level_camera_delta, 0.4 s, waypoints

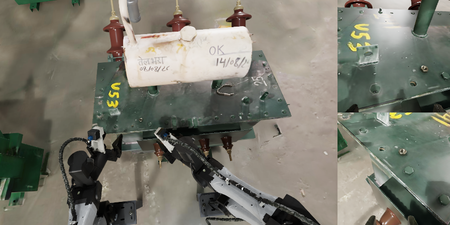R -39 741 191, -67 51 55, 62 -2 78, 31. L -232 725 203, 23 38 90, 97 -15 -18, 71. Camera 803, -1 92 38, 100 1 0

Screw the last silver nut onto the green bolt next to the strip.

R480495515502514501501 L494500500495490479501
